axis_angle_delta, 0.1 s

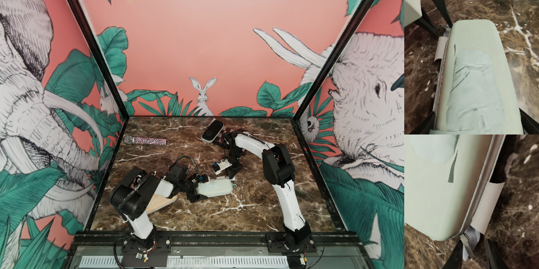R 306 -75 19, -39 9 -92, 85 42 -32, 27. L 229 60 14, 11 -81 -57, -99 -14 0, 80. Camera -129 87 894, 63 -2 -78, 0 -100 2

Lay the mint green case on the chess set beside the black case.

right position: -0.8 -0.3 1.3; rotation: -0.03 1.00 -0.01 2.5; gripper: 2.8
left position: -0.6 -0.1 -0.2; rotation: 0.31 0.14 -0.94 1.5; gripper: 4.0
